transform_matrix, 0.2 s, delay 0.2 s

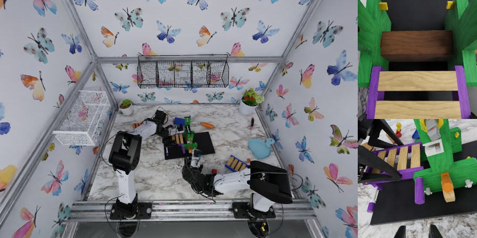R 237 18 91, 89 26 -38, 12 -93 -34, 23. L 379 87 68, 8 -61 -79, -99 -13 0, 83. Camera -117 68 881, 63 0 -78, -1 -100 0
right matrix: 0.444 0.124 0.887 0.237 -0.259 -0.931 0.259 0.018 0.858 -0.345 -0.381 0.091; gripper: 0.023
left matrix: 0.101 -0.992 0.078 0.379 -0.779 -0.128 -0.614 0.087 0.619 0.001 -0.785 0.068; gripper: 0.083

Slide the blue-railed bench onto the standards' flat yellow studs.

right matrix: 0.448 0.113 0.887 0.236 -0.244 -0.939 0.243 0.014 0.860 -0.326 -0.393 0.088; gripper: 0.021
left matrix: 0.107 -0.992 0.066 0.376 -0.780 -0.125 -0.613 0.086 0.617 0.014 -0.787 0.067; gripper: 0.042
